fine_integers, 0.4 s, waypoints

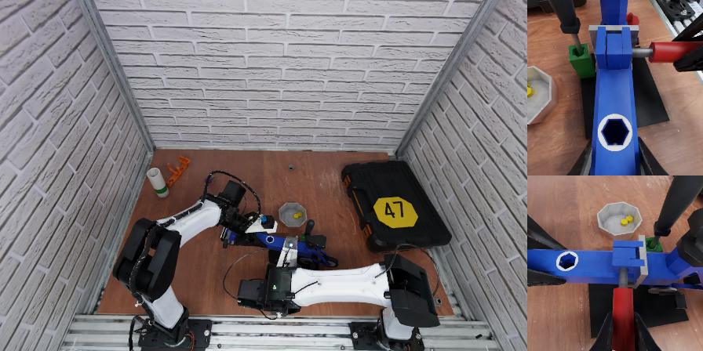R 170 -14 126, 75 -16 -65, -21 -98 0, 17. L 252 53 102, -15 -74 -66, -98 20 0, 34. Camera -115 66 891, 63 -1 -78, 1 -100 2
16969,-1362,12571,27587,-2858,12772,1701,25176,5348,10153,15133,-18538,6915,3407

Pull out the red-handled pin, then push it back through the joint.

17572,-1468,12580,27645,-2856,12687,0,25176,5345,10107,15189,-18442,6956,0
